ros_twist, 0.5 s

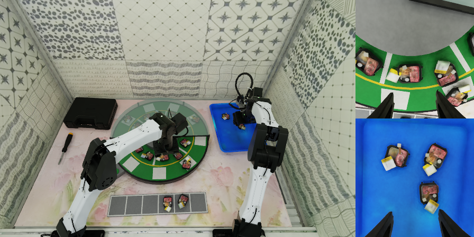R 526 -406 71, 37 5 -93, 17 -99 2, 61. L 327 -22 86, 8 1 -100, 22 -98 1, 56. Camera -110 -61 874, 63 -1 -77, -1 -100 1

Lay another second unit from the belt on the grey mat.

right_twist: {linear: {x: 0.019, y: -0.029, z: -0.012}, angular: {x: 0.01, y: 0.00, z: 0.00}}
right_gripper: {position: 0.061}
left_twist: {linear: {x: -0.001, y: -0.001, z: 0.000}, angular: {x: 0.00, y: 0.00, z: 0.00}}
left_gripper: {position: 0.056}
